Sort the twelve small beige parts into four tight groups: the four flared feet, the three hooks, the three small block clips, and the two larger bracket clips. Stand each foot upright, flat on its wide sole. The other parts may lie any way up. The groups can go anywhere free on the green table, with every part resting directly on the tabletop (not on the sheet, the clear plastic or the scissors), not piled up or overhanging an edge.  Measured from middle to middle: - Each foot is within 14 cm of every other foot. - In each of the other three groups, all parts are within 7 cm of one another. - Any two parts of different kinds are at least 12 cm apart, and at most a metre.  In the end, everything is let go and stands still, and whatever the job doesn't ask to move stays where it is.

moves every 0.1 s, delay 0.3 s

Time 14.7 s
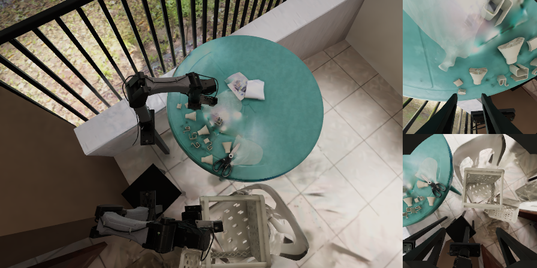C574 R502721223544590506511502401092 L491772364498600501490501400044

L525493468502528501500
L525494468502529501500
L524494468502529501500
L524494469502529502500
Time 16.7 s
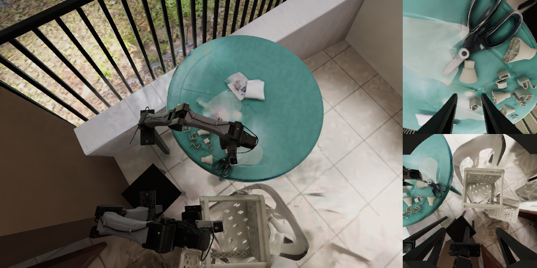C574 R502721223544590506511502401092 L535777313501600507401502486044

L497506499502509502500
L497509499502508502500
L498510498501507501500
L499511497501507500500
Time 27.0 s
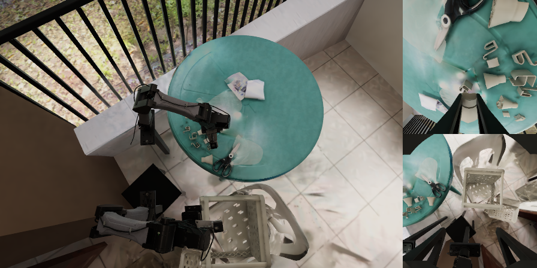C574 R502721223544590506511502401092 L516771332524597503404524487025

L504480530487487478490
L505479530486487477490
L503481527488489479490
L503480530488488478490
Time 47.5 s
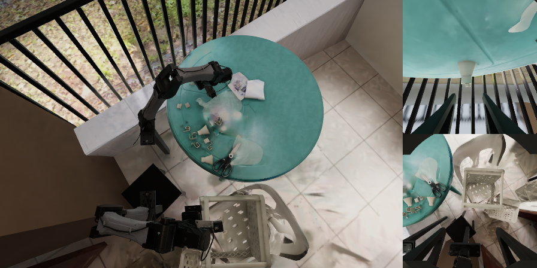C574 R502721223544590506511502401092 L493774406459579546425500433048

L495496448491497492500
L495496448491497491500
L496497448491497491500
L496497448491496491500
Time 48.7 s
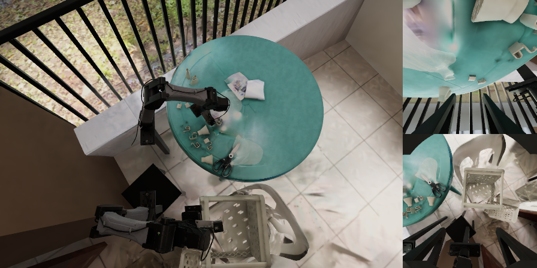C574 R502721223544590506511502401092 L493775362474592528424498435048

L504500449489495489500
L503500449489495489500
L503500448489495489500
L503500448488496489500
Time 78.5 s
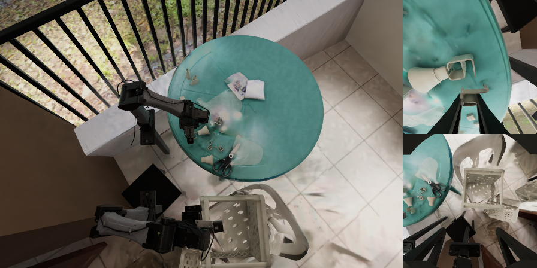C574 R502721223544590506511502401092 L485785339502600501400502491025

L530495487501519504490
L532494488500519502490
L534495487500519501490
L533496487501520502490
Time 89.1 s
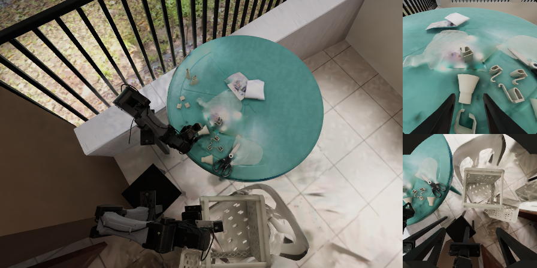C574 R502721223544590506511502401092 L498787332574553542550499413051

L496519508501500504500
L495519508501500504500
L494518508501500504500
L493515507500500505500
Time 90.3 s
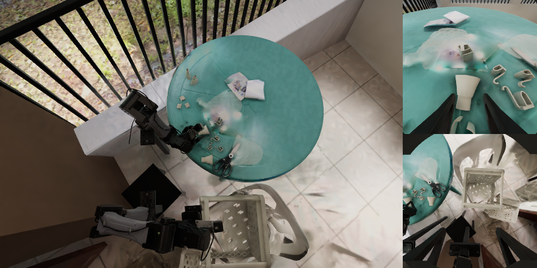C574 R502721223544590506511502401092 L500790333575552542550498413051

L488502504501500506500
L485490502501500506500
L481474499500500506500
L482460496500499503500
L486473495
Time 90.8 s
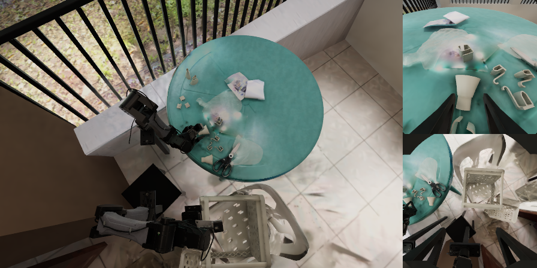C574 R502721223544590506511502401092 L499790334574552542550499413051

L488493500502499504500
L488509506504498505500
L491509505503498503500
L493507503503498502500
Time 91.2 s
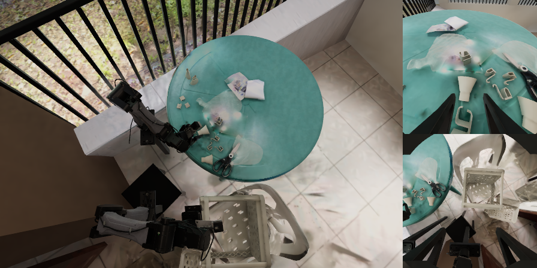C574 R502721223544590506511502401092 L497780331574554540549496413051

L493505503502499502500
L494503503
L494502503
L494502503
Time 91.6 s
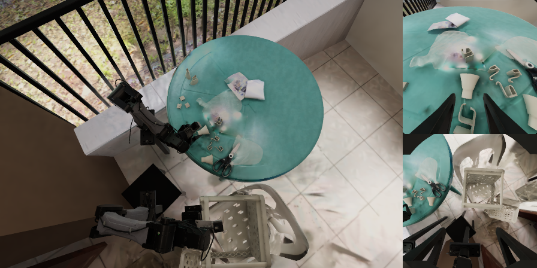C574 R502721223544590506511502401092 L495782332573555541550499413051

L494502503
L496501503
L498500503
L500498501
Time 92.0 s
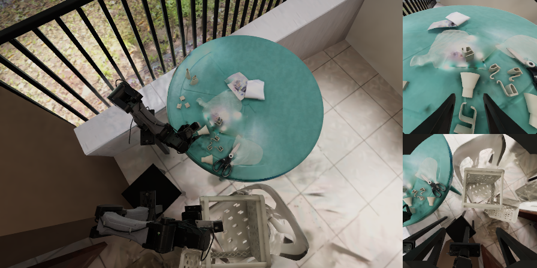C574 R502721223544590506511502401092 L495783332572556541550499413051

L500498501
hold
hold
hold
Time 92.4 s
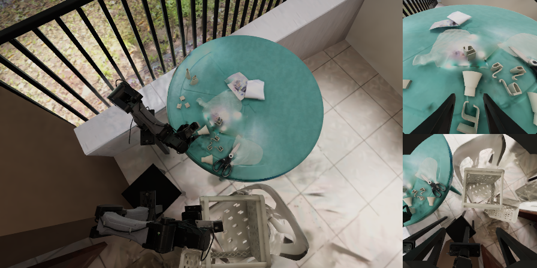C574 R502721223544590506511502401092 L494783333571556542550501414051

hold
hold
hold
hold
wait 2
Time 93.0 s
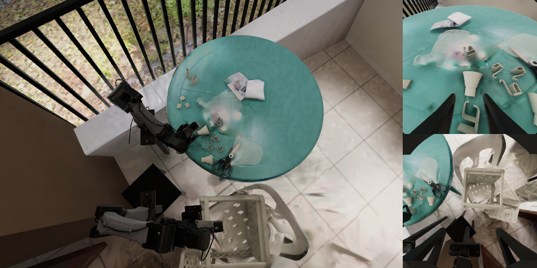C574 R502721223544590506511502401092 L494783333572556542550501414051

L503506501
L505513502
L508518503
L510520502
L510513501
L511510499
L510510498
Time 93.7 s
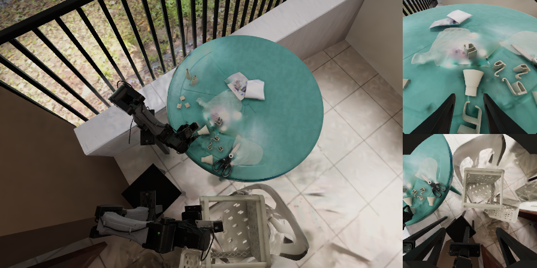C574 R502721223544590506511502401092 L493786334571556543550502414051

L508512500
L507513500
L508512499
L507512499
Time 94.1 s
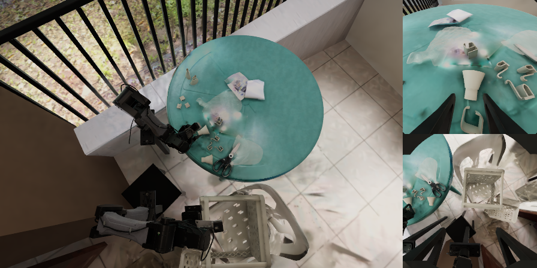C574 R502721223544590506511502401092 L495789334572554543551502414051

L507512499
L506512499
L506510499
L505508498
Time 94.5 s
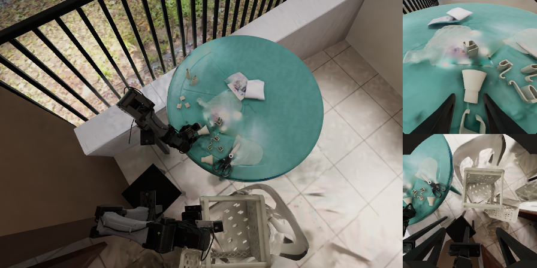C574 R502721223544590506511502401092 L496791335572554544551502414051

L504506499
L503506499
L503507499
L503507499
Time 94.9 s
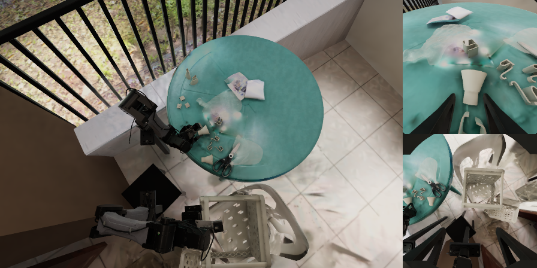C574 R502721223544590506511502401092 L497792335572554543551501414051

L502506499
L502503498
L501501498
hold
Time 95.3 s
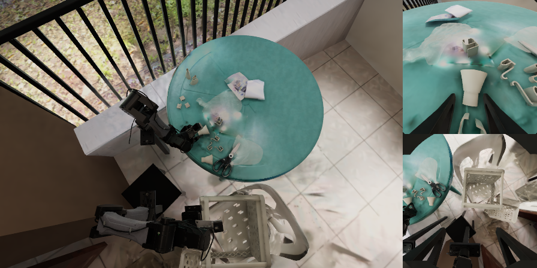C574 R502721223544590506511502401092 L497793335572555543551501414051

hold
hold
L500500501501499500460
L500500500501499500460
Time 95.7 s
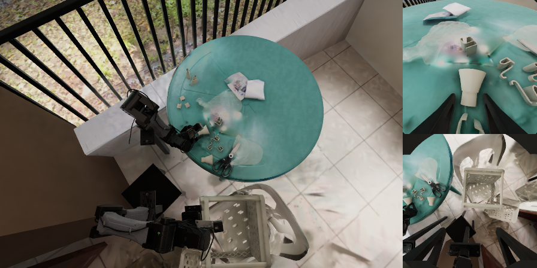C574 R502721223544590506511502401092 L497794335572556541550500413051

L501499500501499500467
L501499500500499500467
L500499500500499500467
L501484500
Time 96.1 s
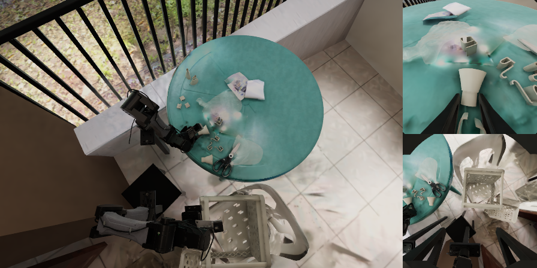C574 R502721223544590506511502401092 L497794335572556541550500413035

L500469500501500501490
L500450500502504507490
L499439501503508513490
L495441506506512522490
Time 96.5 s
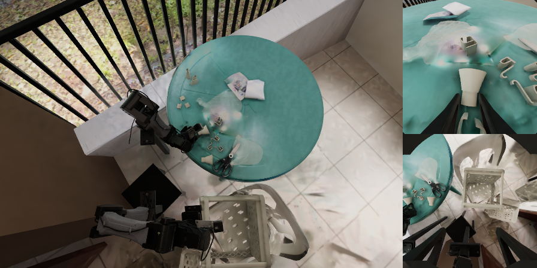C574 R502721223544590506511502401092 L497793335571556542550502413035

L487451512509516529490
L480468526511518534490
L477477536510520535490
L477490542508520532490
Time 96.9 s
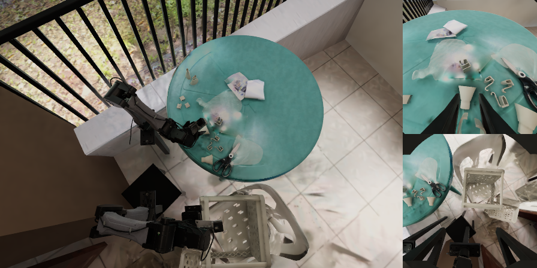C574 R502721223544590506511502401092 L502771334572558538546502411035

L480496538506521529490
L484500526503521523490
L489498524502521520490
L494496526501521519490
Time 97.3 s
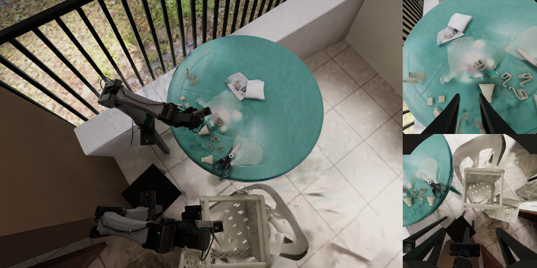C574 R502721223544590506511502401092 L499762348555574538535521409035

L496497524501519516490
L496498526501519517490
L495499527500520517490
L497497525500518516490
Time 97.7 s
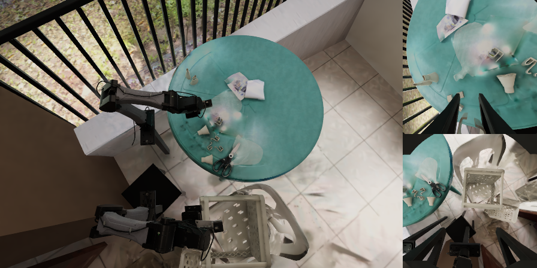C574 R502721223544590506511502401092 L496762361543583535519530406035

L497497527500518516490
L497497527500519517490
L496497526500517515490
L495497528500517515490
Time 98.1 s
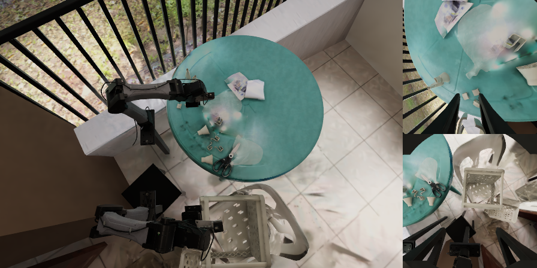C574 R502721223544590506511502401092 L495762373531589534503534406035

L494498529500517516490
L495497527500516515490
L494498529500516516490
L493497531500516517490
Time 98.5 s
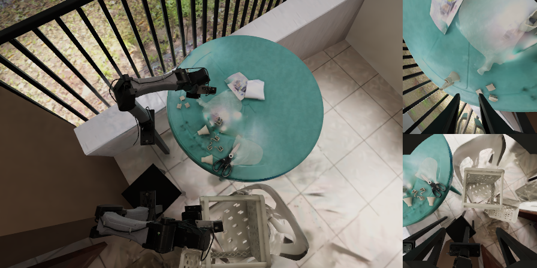C574 R502721223544590506511502401092 L494762385520592533486536408034

L493497529500514516490
L491498532501514517490
L489497534501515519490
L490497531501513518490
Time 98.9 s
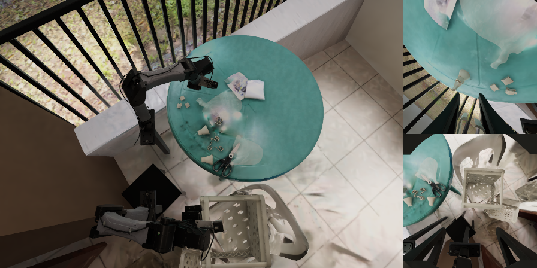C574 R502721223544590506511502401092 L495762397511594532471534411034

L489497534502513519490
L487498534501514520490
L488497531501513519490
L486498533501513520490
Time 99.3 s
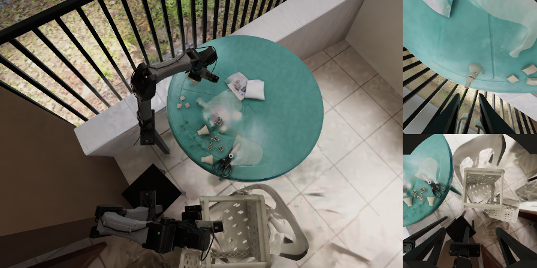C574 R502721223544590506511502401092 L494761410500594535457531415034

L486498534501513521490
L487498531501512520490
L486504533501512521490
L484509533500513522490
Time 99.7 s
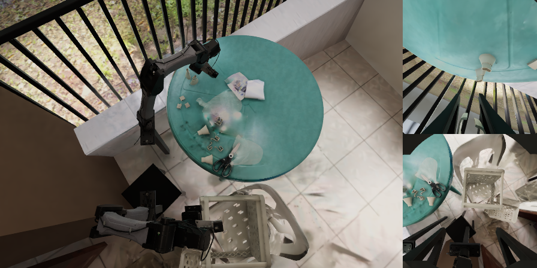C574 R502721223544590506511502401092 L494761422489592539444527422034

L486510529500512520490
L487520522500512521490
L488527516501512521490
L492528513501511519490
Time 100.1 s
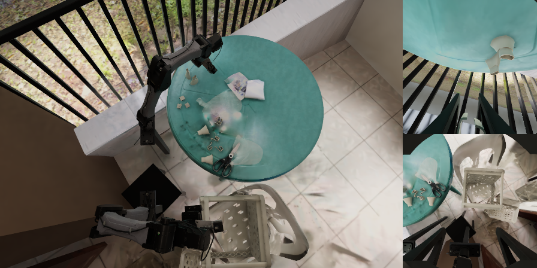C574 R502721223544590506511502401092 L493763434479587544432519429034

L495530508501509515490
L496529504501507512490
L497526500501506509490
L498522500501505507490
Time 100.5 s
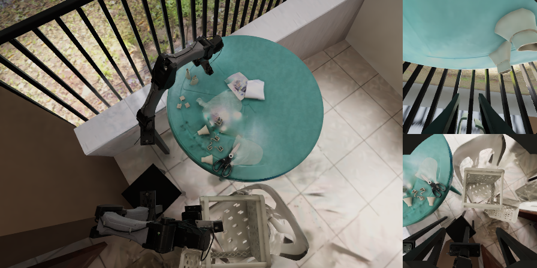C574 R502721223544590506511502401092 L490770440468582547424508436034

L499519500500505506490
L500517499500504505490
L500516497499503505490
L499516496498503505490
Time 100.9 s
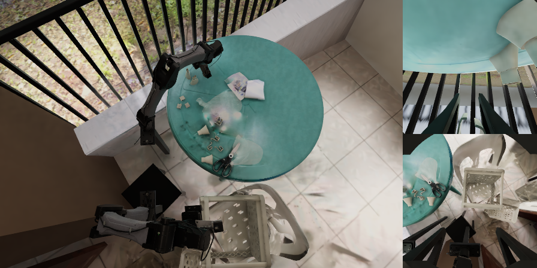C574 R502721223544590506511502401092 L489777441465579550421503439034

L499516495498503504490
L498516494498503504490
L498514494498502504490
L499510495498502504490
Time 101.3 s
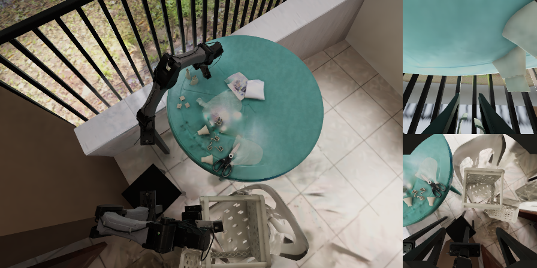C574 R502721223544590506511502401092 L489780442464578551420503439034

L500508495498502504490
L499507495498502504490
L499506495498502503490
L500505495499502503490
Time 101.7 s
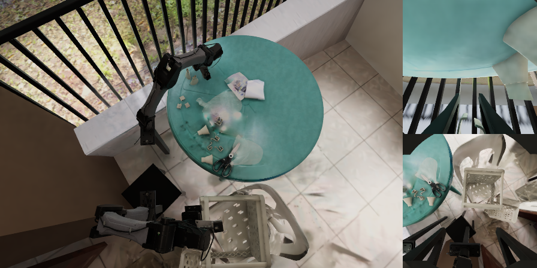C574 R502721223544590506511502401092 L489782442464578551420503440034

L500505495499502503490
L499505495499502503490
L499504496
L499502498
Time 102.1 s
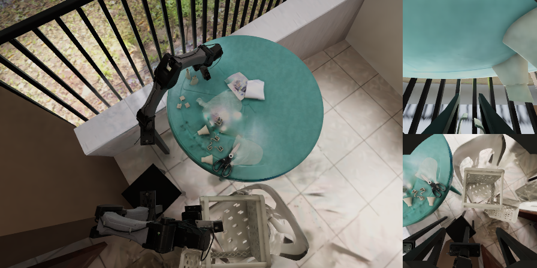C574 R502721223544590506511502401092 L488783442463578551420502440034

hold
hold
hold
L502486497500499499490
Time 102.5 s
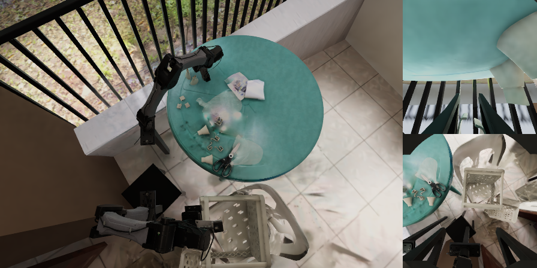C574 R502721223544590506511502401092 L488784441463578551419499441034

L504472495
L504461486499495492490
L504454478498490485490
L500460467497486479490
L499461461497483474490
L498470456497482472490
L498482454496482472490
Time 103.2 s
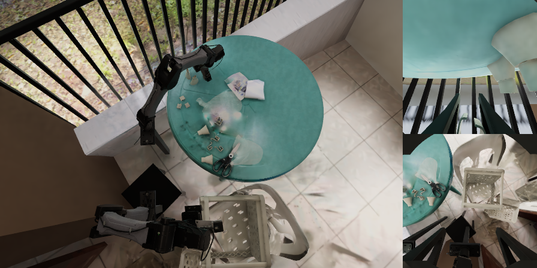C574 R502721223544590506511502401092 L490780438464579549421501439034

L500490455496481471490
L505492458497481469490
L509490461498481467490
L511489463499481465490
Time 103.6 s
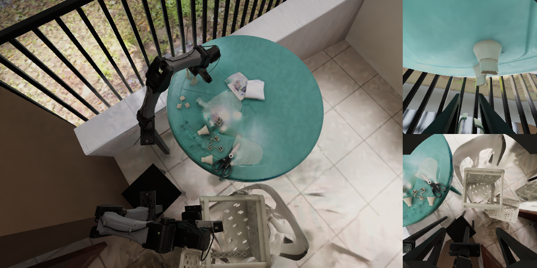C574 R502721223544590506511502401092 L486775425472587542432513428034

L513488464499481465490
L514489464499480465490
L515489465499480465490
L515490464498481465490
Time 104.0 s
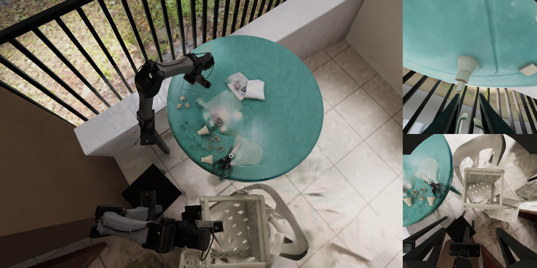C574 R502721223544590506511502401092 L483777412484592536448523418034

L515489465498481465490
L516488466498481464490
L517488466498481464490
L517488466497480464490
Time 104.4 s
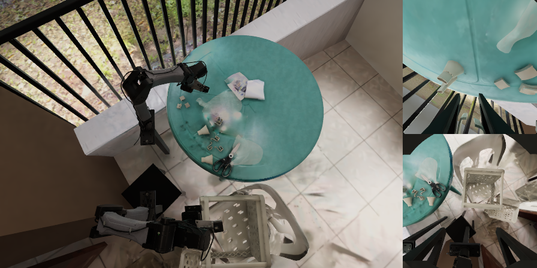C574 R502721223544590506511502401092 L481779400499594534468532411034

L517488466497480464490
L517488467496480464490
L517487467496480464490
L517486467496480464490
